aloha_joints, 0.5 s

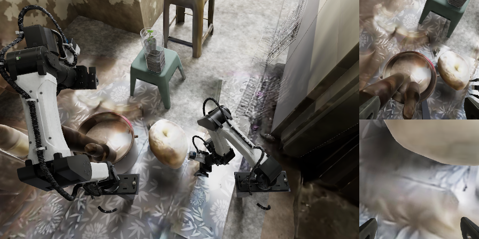R joints 39 175 46 62 -35 -33, 139 -62 60, -11 65 -75, 97 -9 -23, 94. L joints 14 76 98 -83 7 11, 274 348 649, 49 0 -87, 2 -100 1, 94. Camera -158 30 1188, 47 0 -88, -2 -100 0
[0.244, 1.332, 1.710, -1.453, 0.116, 0.194, 1.00, 0.682, 3.053, 0.798, 1.090, -0.614, -0.578, 1.00]

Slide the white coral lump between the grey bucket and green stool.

[0.244, 1.332, 1.710, -1.453, 0.116, 0.194, 1.00, 1.279, 2.885, 0.646, 1.350, 0.292, 0.305, 1.00]
